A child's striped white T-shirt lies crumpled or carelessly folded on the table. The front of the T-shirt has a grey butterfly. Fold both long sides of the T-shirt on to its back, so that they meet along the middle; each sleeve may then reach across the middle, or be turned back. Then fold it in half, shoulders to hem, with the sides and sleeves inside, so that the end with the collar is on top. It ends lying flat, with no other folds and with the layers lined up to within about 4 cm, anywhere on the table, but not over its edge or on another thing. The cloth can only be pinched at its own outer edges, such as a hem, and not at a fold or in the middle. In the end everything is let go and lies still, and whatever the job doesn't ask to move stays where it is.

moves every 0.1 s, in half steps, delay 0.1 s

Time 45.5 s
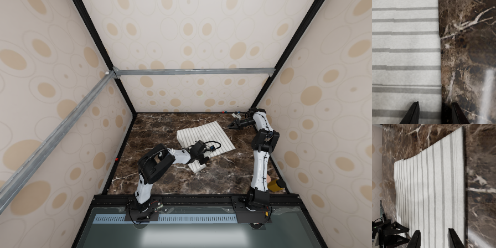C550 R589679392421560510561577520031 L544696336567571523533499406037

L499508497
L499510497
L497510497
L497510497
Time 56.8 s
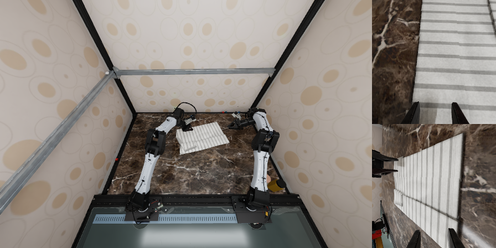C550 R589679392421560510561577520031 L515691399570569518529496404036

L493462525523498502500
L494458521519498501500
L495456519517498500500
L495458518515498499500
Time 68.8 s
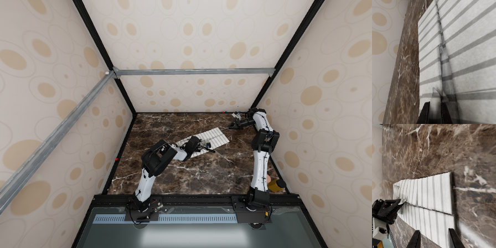C550 R589679392421560510561577520032 L532691368552548571518575436012

L517486500505506491490
L517486500504506491490
L516486498503506493490
L513486499503506493490
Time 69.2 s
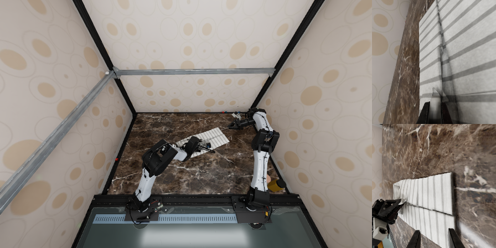C550 R589679392421560510561577520032 L532691368553547571519575436012

L511486500502504494490
L508488501
L506488502
L503488503
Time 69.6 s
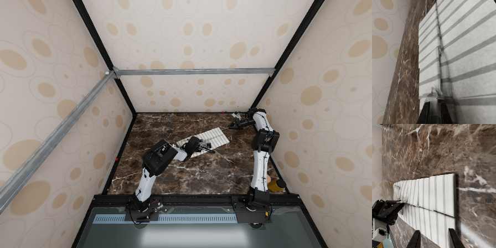C550 R589679392421560510561577520032 L533691368555546569518575436012

L503490503
L502490505
L500490504
L500490504
L501492503
L501492503
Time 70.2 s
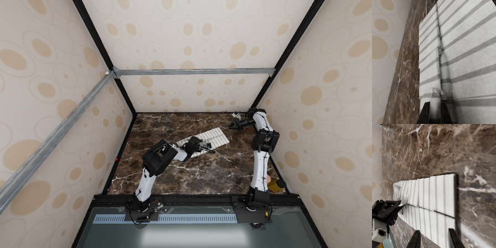C550 R589679392421560510561577520032 L534691368556546569518575436012

L501492503
L501492503
L501492503
L501494503
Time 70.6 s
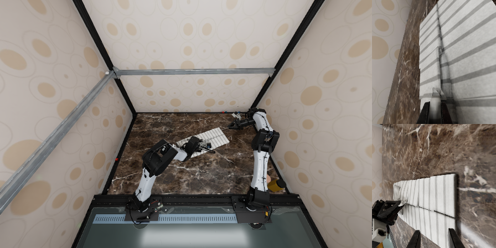C550 R589679392421560510561577520032 L534690368556546569518575436012

L501494503
L501494503
L501494503
L501494503
L501494503
L501494503
L501494503
L501494503
L501494503
L501496503
L499496502
L499496502
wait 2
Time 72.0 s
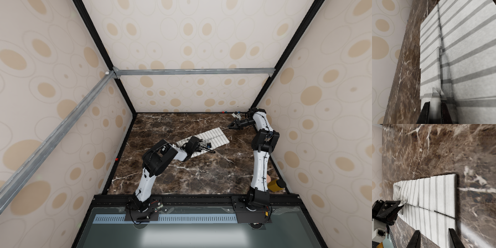C550 R589679392421560510561577520032 L534690368556545570519575436012

L499496502500500500521
L499496502500500500521
L500496500500500500517
hold
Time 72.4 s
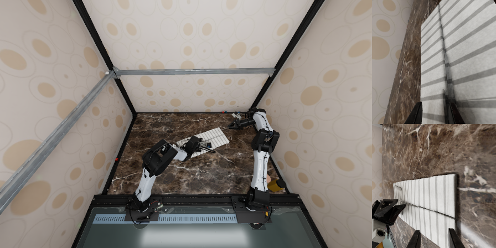C550 R589679392421560510561577520032 L534690368556545570519575436030

hold
hold
L488478487
L480454475
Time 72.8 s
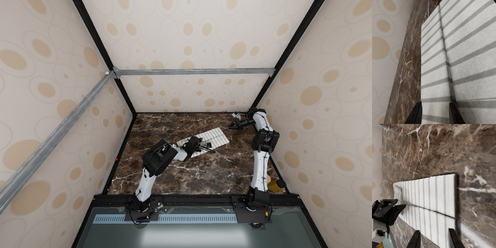C550 R589679392421560510561577520032 L534690368556545570519575437031

R498498499 L469438464
R494498498 L463438458
R472488483498494489500 L448462452487492501500
R449474470496490477500 L434486449472484500500
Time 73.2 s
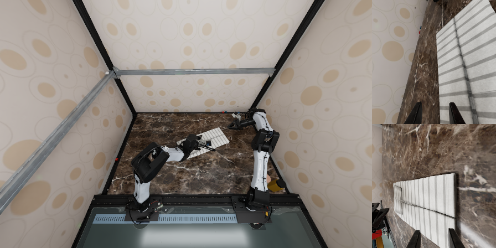C550 R589679391420560510560577520032 L531676365557540571522576439031

R446456473503488471500 L438508455468482501500
R436432476508486467500 L435512458464480499500
R438430476510486463500 L430516458462478498500
R449446472503490465500 L429520456461478500500
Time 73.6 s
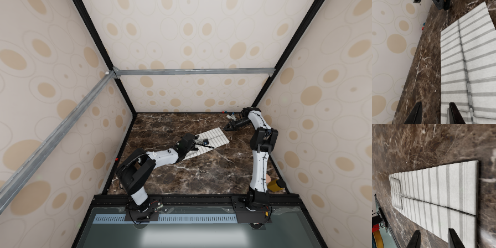C550 R579677385427568501567571521032 L524667358555544571530569434031

R448454469503492463500 L424514458462474498500
R445458464503494463500 L419512459460472498500
R449456466505496464500 L423518460462472498500
R448448469512498464505 L422518457460472498500
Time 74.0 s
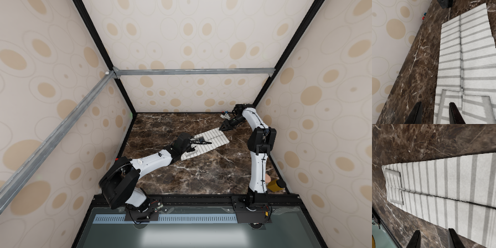C550 R568673379439579494576560525032 L515661353550550570541558429031

R447446471514498464505 L421520455460472498500
R454452474515500467500 L424524458460474500500
R450452474518502469500 L425520456460472498500
R449454472518504469500 L425516456460470498500
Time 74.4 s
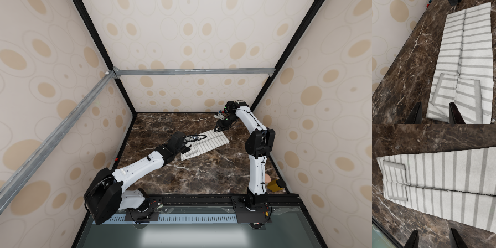C550 R558667373452588493583547530036 L506657348545557569553545428031

R455452478520504471500 L432510459464472499500
R450448481525504473500 L431498461465472495500
R450448479527506474500 L431490461466470493500
R455448483528508478500 L436492465468472494500
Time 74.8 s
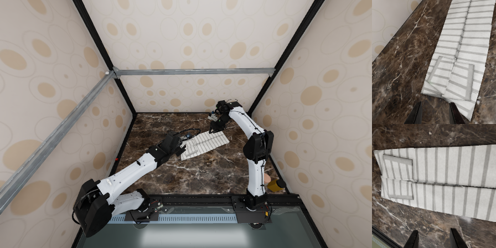C550 R549664368463593495587536535036 L497655343539564566562534430031

R449444483529508479500 L436492461468472494500
R449444483531510480500 L437492459466472493500
R454448485531510482500 L441496458465474495500
R450444485535512486500 L440492456466474493500
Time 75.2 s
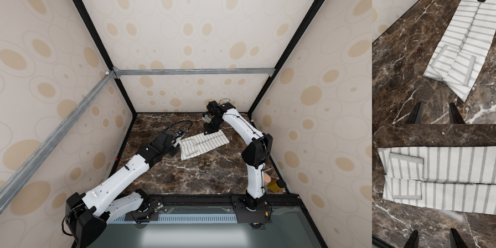C550 R537659361476597504590521539036 L487649338532570564575522438031

R453442488536512490500 L442494456466474493500
R456442492537514493500 L444498457468474494500
R472450500529512496500 L462504466474482496500
R479456505527512497500 L469508469477486498500
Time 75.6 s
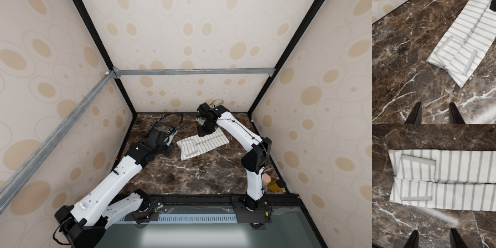C550 R528654356482597514591511541036 L478645334528575560584511447031

R483458506527512497500 L472508472477488498500
R480454507526510499500 L471504474479488498500
R477452504527508502500 L474500477484488498500
R478450507525508503500 L480502480485492499500
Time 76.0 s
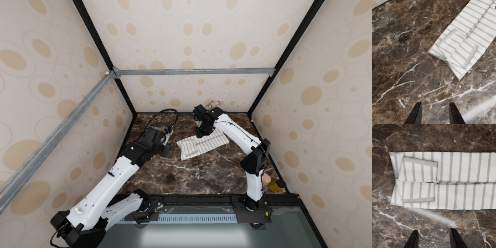C550 R525654354486597519592506539036 L474644331525578557588506453031

R483448511526508504500 L482504480485492499500
R485448511524508505500 L482504485485494499500
R486450510524506505500 L484504485487494499500
R483448511524506505500 L484504485487494499500
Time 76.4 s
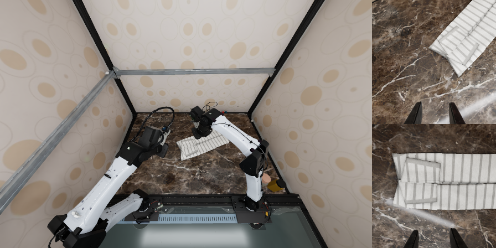C550 R522653352488597522592503539036 L472642329524580555590504456031

R487450512524506505500 L490506488489496500500
R492450514521506506500 L493506491491498501500
R496456516519506507500 L495508492491498501500
R498458516517506506500 L497508492493500502500
